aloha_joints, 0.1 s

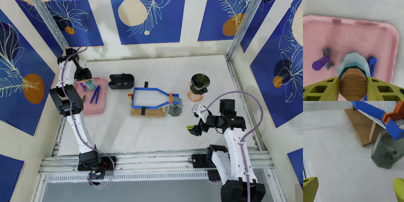R joints -8 42 37 -59 -51 -59, 168 -197 166, 37 73 -57, 89 -45 0, 85. L joints 14 130 123 -64 3 5, 507 419 116, 32 3 -95, 16 -99 2, 28. Camera -177 -33 935, 52 4 -86, -1 -100 -5
[0.237, 2.276, 2.145, -1.118, 0.056, 0.082, 0.30, -0.135, 0.737, 0.644, -1.037, -0.882, -1.021, 0.92]

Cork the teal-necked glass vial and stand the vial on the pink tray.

[0.242, 2.263, 2.069, -1.033, 0.025, 0.078, 0.17, -0.136, 0.737, 0.644, -1.037, -0.882, -1.021, 0.92]
